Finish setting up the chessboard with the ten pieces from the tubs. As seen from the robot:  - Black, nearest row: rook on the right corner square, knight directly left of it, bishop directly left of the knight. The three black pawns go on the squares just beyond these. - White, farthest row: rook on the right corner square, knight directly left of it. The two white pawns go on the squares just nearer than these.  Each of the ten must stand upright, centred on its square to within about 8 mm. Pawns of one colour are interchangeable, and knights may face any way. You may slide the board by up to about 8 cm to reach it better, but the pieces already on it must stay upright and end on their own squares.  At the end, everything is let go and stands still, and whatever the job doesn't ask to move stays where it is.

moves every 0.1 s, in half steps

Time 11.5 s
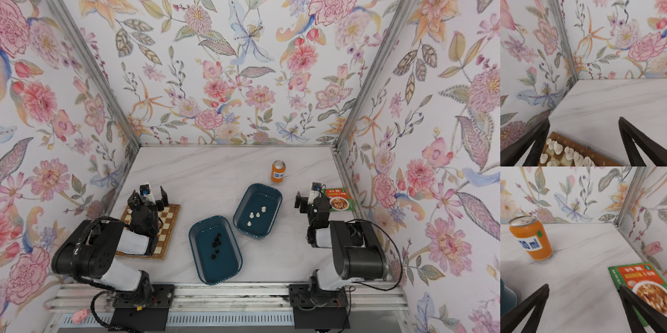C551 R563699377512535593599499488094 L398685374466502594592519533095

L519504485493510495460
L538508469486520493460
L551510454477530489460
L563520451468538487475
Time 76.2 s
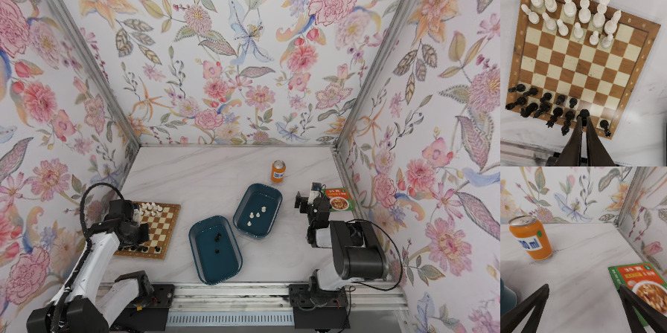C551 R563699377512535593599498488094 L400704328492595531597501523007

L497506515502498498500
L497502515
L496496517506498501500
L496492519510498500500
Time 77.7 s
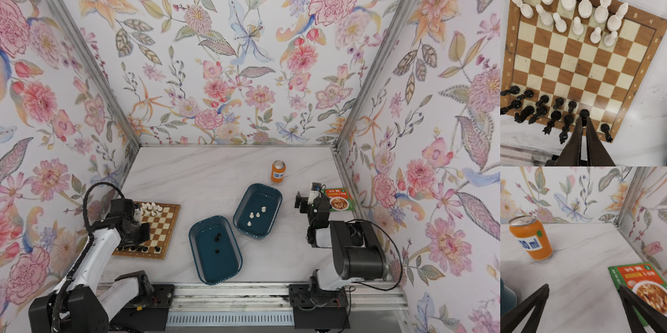C551 R563699377512535593599498488094 L400706329493596529597500523007

L499492506
L499492506
L499492506
L499492506
L499492506
L499494506
L499494506
L499496506
L499496504
L499496504
L499496504
L499496504
L502510502494500499500
L506526499485502497500
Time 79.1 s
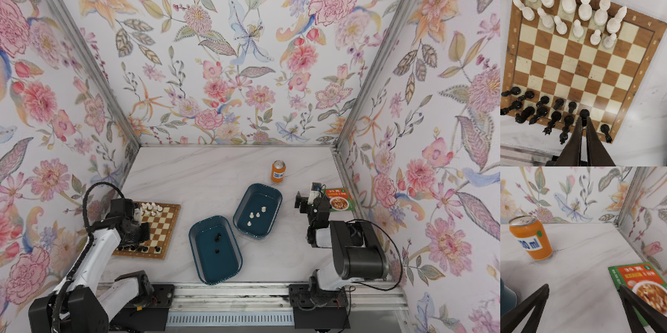C551 R563699377512535593599498488094 L400706330493595529597500523007

L506536492476502495500
L504538489474502495500
L504526491483502496500
L502512498491500498500
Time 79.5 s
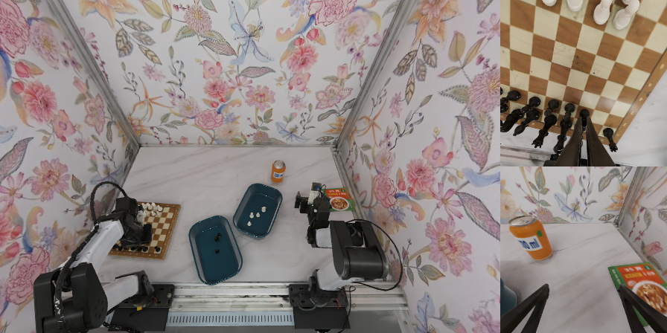C551 R563699377512535593599498488094 L400712328495598518597500523007

L503508497494500499514
L503508495494500499510
L503506495494500499505
L503504495
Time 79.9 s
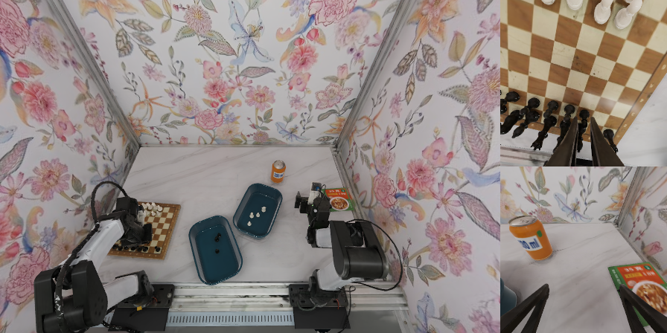C551 R563699377512535593599498488094 L400712328496598517597500523018

L503504495
L503502495
L503502495
L500488502504502501500
L499472506515502503500
L499460513522500505500
L499454515526500506500
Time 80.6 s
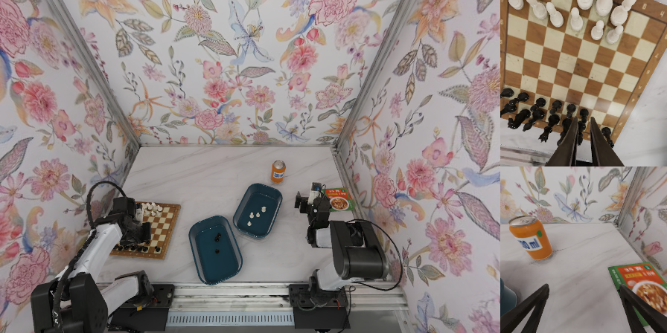C551 R563699377512535593599498488094 L400708330493596526597500523017

L506458509520502506500
L510458506515504505500
L537462502511514502505
L562464501506524499505
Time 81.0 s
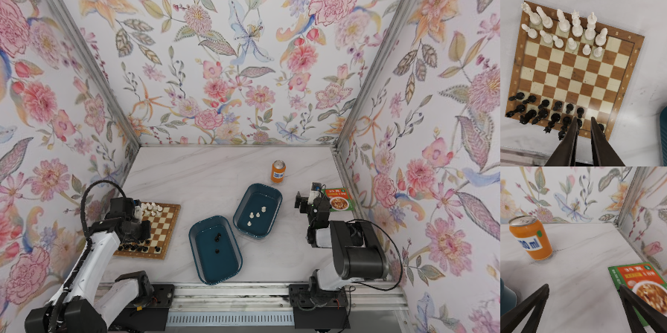C551 R563699377512535593599498488094 L403701332494593537599500517020

L559474497502520500500
L563480496500520498500
L569484495500522498500
L569482497500524498500
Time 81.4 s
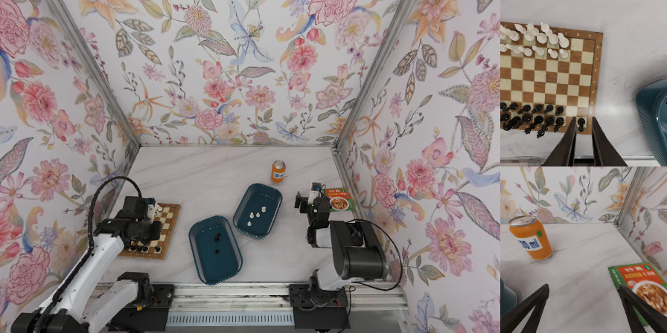C551 R563699377512535593599498488094 L414699331501592539600498502021

L569480499502522500500
L570480503504520499500
L574482502504522499500
L575482504504520499500
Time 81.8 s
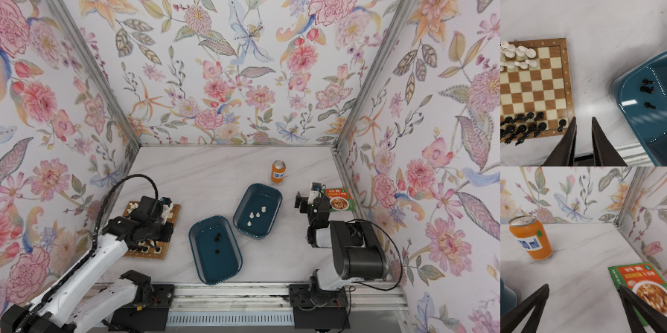C551 R563699377512535593599498488094 L427696329511591540599496483021

L576480510506518499500
L579480513508516498500
L582478517508514498500
L584478518510512498500
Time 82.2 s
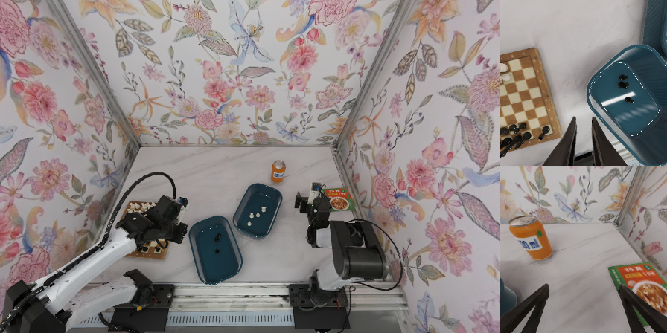C551 R563699377512535593599498488094 L440694328517591537595495469021

L586478520509512496500
L586484520509512496500
L588490519508514498500
L590494517508516498500
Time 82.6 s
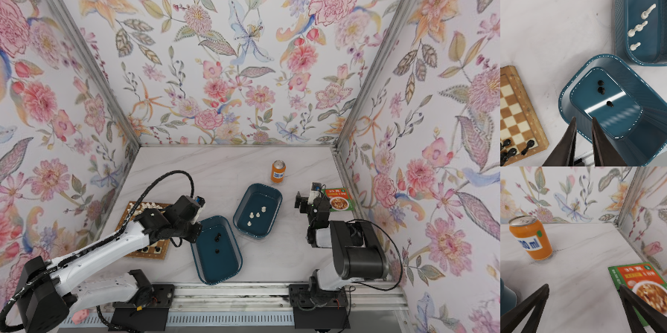C551 R563699377512535593599498488094 L456693328523591535590494456021

L586510518508516498500
L578522517508512498500
L567528518508510498500
L551518517507506496500
